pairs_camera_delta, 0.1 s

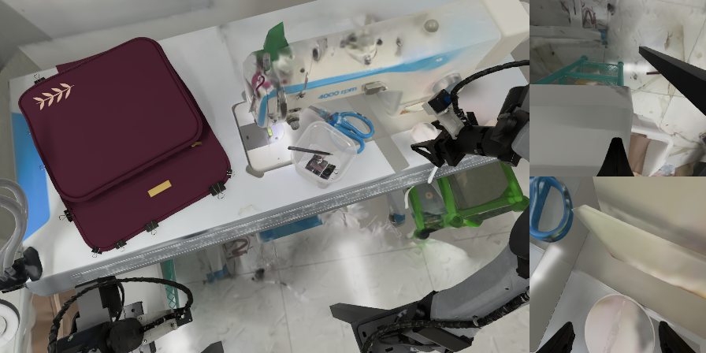R 359 -89 791, -45 -17 88, 70 -68 22, 75. L -247 312 734, 1 28 96, 31 91 -27, 0. Camera 751, -1 -31 -95

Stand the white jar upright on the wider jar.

R: position x=+0 y=+0 z=+0 rotation rx=+0.0 ry=-0.1 rz=+0.0 grip=-3 | L: position x=+0 y=+0 z=+0
